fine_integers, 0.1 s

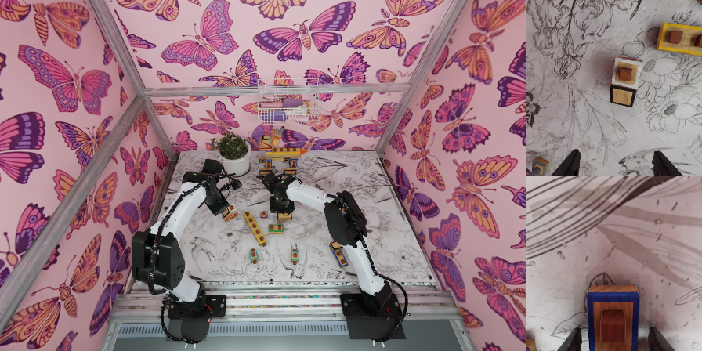R 381 -12 15, 19 -1 -98, 0 -100 0, 49. L 332 243 147, 25 -4 -97, -78 -60 -17, 53. Camera -121 59 908, 62 1 -79, -1 -100 -2
38101,-1220,1529,31216,-26,3060,4882,33160,24308,14688,-27229,13588,-3714,5253

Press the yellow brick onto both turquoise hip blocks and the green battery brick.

37259,-2219,6020,31238,-515,3111,4998,32459,22297,13826,-24995,17518,-3316,5386
